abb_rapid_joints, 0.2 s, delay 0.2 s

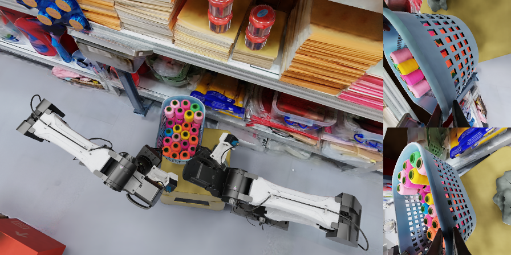R joints 88 63 48 -40 37 99, 110 -38 -76, 61 45 -65, -16 -74 -66, 15. L joints -105 73 61 -78 -43 12, 60 90 -75, 66 -17 -73, -63 40 -66, 14. Camera -91 -76 705, 32 11 -94, 29 -96 -1
T_ROB_R: MoveAbsJ [88.1,62.8,48.2,-39.6,36.6,99.3], vmax, fine, tool0;
T_ROB_R: g_MoveTo 14.7;
T_ROB_L: MoveAbsJ [-105.0,73.1,61.1,-77.9,-42.6,12.5], vmax, fine, tool0;
T_ROB_L: g_MoveTo 13.9;

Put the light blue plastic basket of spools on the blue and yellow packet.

T_ROB_R: MoveAbsJ [71.0,67.6,49.3,-28.5,27.8,86.3], vmax, fine, tool0;
T_ROB_R: g_MoveTo 0.0;
T_ROB_L: MoveAbsJ [-79.1,61.9,51.6,-49.9,-32.9,56.9], vmax, fine, tool0;
T_ROB_L: g_MoveTo 0.0;
